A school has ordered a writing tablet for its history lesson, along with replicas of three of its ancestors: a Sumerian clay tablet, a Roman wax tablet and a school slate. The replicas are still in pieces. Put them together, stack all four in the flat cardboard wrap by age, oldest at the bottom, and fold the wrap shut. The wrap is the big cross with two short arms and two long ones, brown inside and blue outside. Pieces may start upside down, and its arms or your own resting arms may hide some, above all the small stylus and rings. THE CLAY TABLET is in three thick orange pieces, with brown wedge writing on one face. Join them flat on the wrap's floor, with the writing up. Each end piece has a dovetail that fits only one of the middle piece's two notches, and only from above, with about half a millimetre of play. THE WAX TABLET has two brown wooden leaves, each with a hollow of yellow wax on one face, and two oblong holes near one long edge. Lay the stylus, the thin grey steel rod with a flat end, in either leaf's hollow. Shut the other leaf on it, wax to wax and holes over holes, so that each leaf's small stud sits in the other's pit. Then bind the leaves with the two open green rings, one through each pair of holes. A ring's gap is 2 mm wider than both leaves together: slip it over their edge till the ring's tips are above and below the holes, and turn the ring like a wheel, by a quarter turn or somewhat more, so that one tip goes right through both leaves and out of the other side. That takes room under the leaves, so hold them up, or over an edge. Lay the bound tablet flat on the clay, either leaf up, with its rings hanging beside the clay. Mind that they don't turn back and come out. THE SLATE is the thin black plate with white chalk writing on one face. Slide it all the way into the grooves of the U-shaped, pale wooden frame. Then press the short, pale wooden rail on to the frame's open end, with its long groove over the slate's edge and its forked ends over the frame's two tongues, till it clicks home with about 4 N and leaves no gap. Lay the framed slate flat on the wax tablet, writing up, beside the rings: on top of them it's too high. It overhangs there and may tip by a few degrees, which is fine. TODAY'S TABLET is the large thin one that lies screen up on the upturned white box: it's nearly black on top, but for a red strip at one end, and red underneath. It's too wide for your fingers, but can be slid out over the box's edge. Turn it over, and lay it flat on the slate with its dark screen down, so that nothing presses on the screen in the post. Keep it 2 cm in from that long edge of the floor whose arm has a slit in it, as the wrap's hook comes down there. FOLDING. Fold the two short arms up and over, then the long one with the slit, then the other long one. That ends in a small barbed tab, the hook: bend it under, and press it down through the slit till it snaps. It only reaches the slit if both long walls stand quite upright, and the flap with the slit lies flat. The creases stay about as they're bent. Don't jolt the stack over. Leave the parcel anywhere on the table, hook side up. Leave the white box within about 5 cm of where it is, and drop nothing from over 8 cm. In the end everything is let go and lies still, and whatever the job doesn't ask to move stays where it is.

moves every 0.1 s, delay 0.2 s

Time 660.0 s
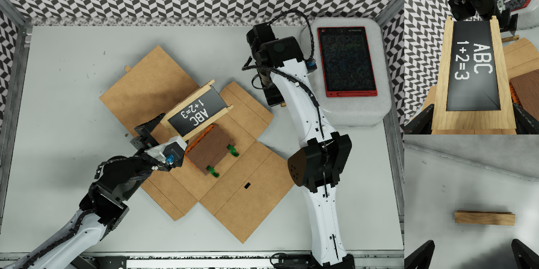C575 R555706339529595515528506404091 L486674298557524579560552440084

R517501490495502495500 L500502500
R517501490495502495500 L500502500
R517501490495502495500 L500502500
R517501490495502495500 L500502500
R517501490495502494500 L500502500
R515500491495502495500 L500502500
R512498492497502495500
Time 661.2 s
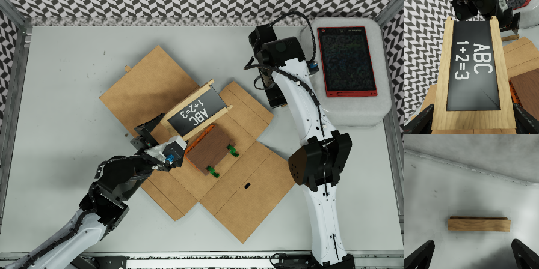C575 R558707337530595511527503404091 L486675298556525579561552440084

R508498496499501496500
R508499496498501496500
R508499496499501496500
R507496498500501496500
R507497498499501496500
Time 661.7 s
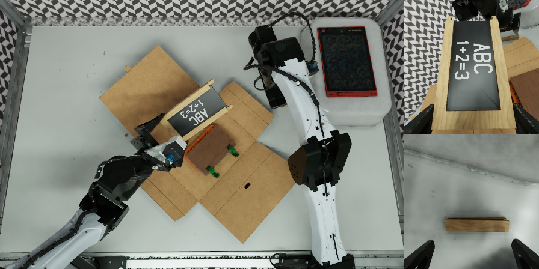C575 R558708337531595510527502404091 L486675298556525579561552440084

R507495499500501496500
R507495499500501496500
R507498496499501496500
R507498496499501496500
R509501496499501496500
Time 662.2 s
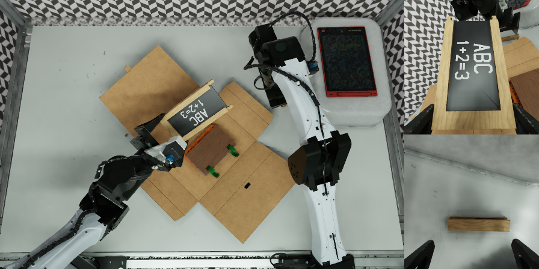C575 R558707337531595511527502404091 L486675298556525579561552440084

R510502496499502497500
R510501497500502497500
R509493501502502497500
R508489502503501498500
R506485503504501498500
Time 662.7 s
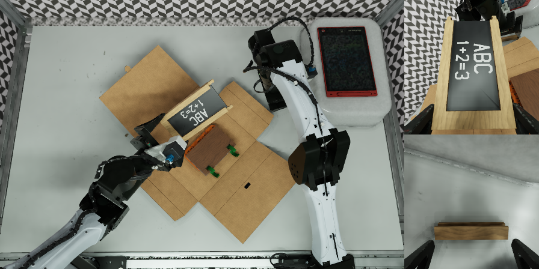C575 R559712335532595506526497403091 L486675298556525579561552440084

R506486502504501498500
R506484502503501498500
R506482502503501498500
R506481502504501498500
R506483501503501498500
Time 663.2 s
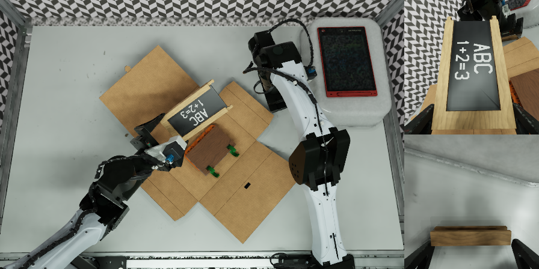C575 R559713335532595507526498403091 L486675298556525579561552440084

R506484500502501498500
R506483501503501498500
R506483501503501498500
R506483501503501498500
R506483501503501498500
R506487501503501498500
R506491501503501498500
R505496500
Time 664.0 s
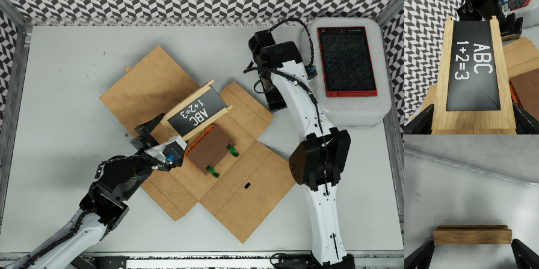C575 R559712335532594507526499403091 L486675298556525579561552440084

R503502501
R501505502
R500504503
R500502502
hold
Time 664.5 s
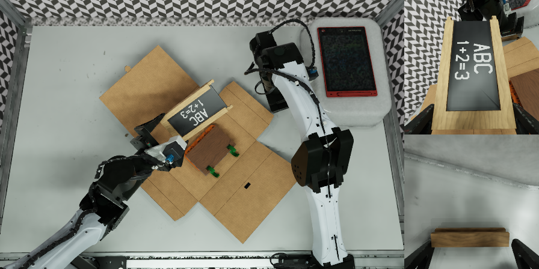C575 R560713335532594508525499403091 L486675298556525579561552440084

hold
hold
hold
hold
R499499500500499499478
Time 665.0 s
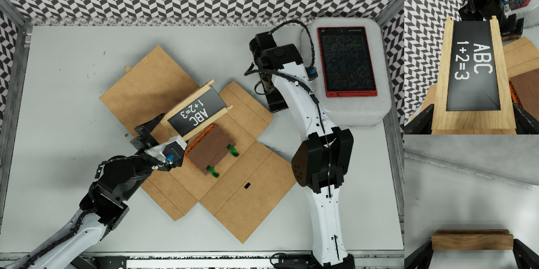C575 R560714335533594509525501403091 L486675298556525579561552440084

R499499500500499499478
R500499500500499499486
R500499500500500500486
R500499500500500500486
hold
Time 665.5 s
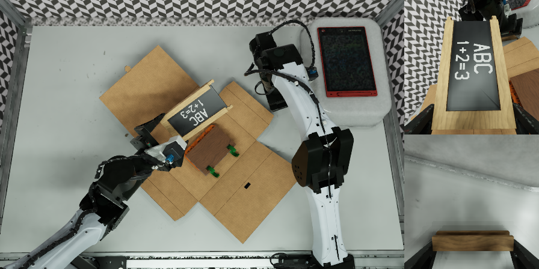C575 R560714336534594509525500403084 L486675298556525579561552440084

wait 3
R500491500 L509507490496502498490
R500483500 L519514480493504496490
R500477500 L523519474490506495490
R501470491498497500490 L525523470488506494490
R503469480495494499490 L522522470487505493490
R505470474493493499490 L520520472488504493490
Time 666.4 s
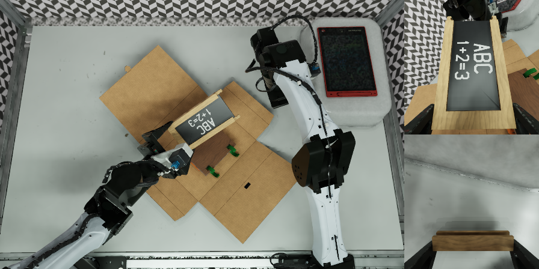C575 R560707337533594512525504403084 L492679291562529573559545433084

R502473479493488500490 L519519470488504493490
R499481484493484501490 L519519470488504492490
R497492487492482501490 L517516471489503492490
R495498488490481501490 L516516470488503493490
R493498491491479502490 L516514468488503493490
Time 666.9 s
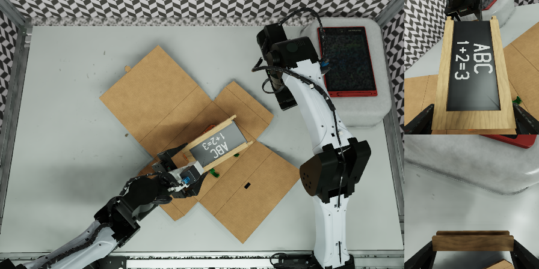C575 R562697330533594510536498407084 L500689278569537562555529422084

R492497492492480503490 L514512470489503493490
R491495491492479503490 L512515468488503494490
R490494493493479504490 L511517466487502494490
R490495493494480504490 L510515468488502495490
R489496491493477504490 L507508480492501496490
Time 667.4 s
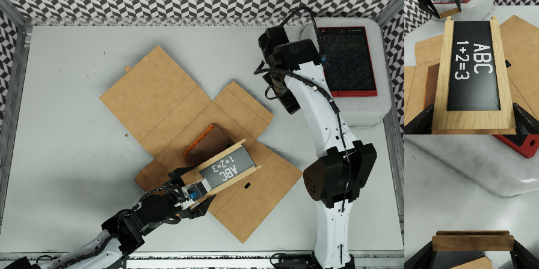C575 R562696327531595509555489417084 L505696265574543551551513415084

R488496491493474504490 L503501493496499496490
R487495492493471504490 L501497500499498497490
R486494492492470504490 L500497500
R485494492492469505490
R486495491492469505490
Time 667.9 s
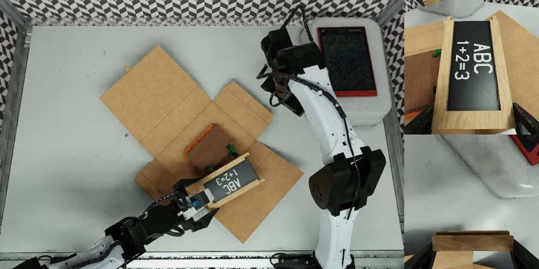C575 R561693323528596508575483436084 L507698260576544547551505414084

R486496488492469505490 L501498499
R486496489493469505490 L501498499
R485495490494469505490 L501498499
R485496491494468505490
R485496491494468505490
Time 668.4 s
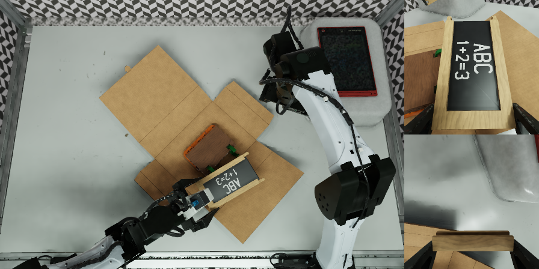C575 R560691318523597507592480467084 L507698260576544548551505414084

R486497490494468505490
R486497490494468505490
R485497489495468505490
R485497490495468505490
R485497489495468506490
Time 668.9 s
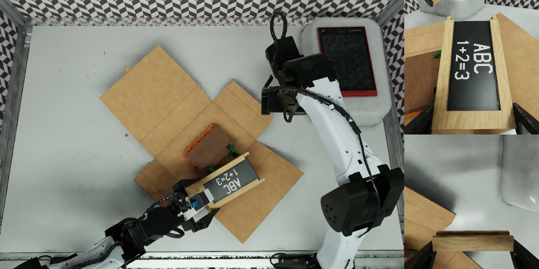C575 R558689314519598507598481502084 L507698259576543548551505414084

R485497490496468506490
R486497489496468506490
R485498489496468506490
R485498489496468506490
R484499489496468506490
